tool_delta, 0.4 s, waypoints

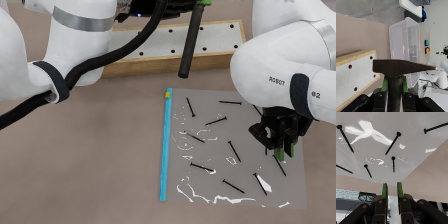R 226 785 309, 18 89 -43, 91 2 41, 17. L 69 683 588, 87 42 25, 45 -88 -12, 23. Camera 854, 0 89 45, 100 0 0

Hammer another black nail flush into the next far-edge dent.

R510502519499500501501 L499500500500500501477
